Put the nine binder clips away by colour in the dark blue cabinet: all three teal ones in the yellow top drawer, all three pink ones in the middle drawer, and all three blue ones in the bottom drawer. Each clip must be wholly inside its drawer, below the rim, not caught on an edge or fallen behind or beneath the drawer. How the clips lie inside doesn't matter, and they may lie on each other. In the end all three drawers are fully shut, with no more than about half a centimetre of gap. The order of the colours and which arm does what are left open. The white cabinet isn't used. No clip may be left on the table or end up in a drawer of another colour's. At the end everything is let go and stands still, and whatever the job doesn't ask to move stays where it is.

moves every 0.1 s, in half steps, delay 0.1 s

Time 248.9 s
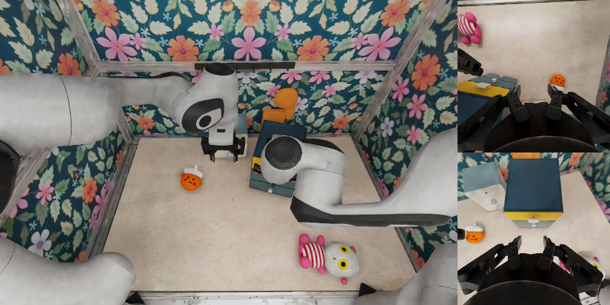C549 R536663361513589544596500471051e610553269 L494655374501600500400501504062e410561293

hold
hold
hold
hold
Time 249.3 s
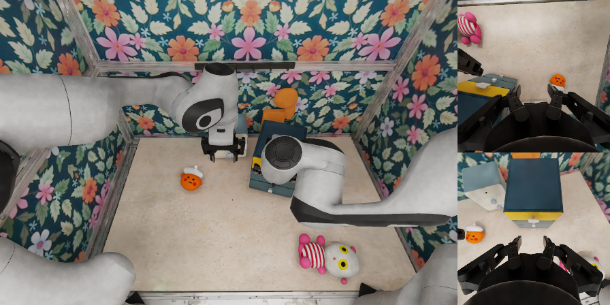C549 R536663361513589544596500471051e610553269 L494655374501600500400501504062e410561293

hold
hold
hold
hold
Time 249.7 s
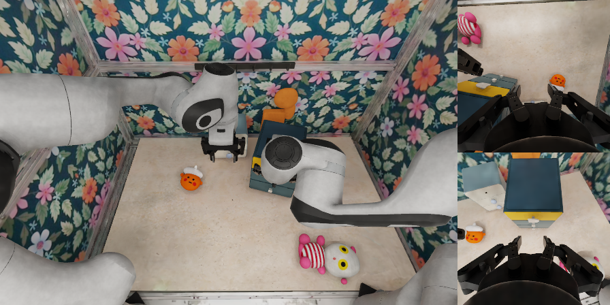C549 R536663361513589544596500471051e610553269 L494655374501600500400501504062e410561293

hold
hold
hold
hold
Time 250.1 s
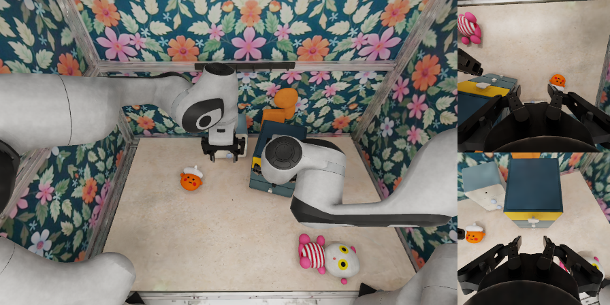C549 R536663361513589544596500471051e610553269 L494655374501600500400501504062e410561293

done
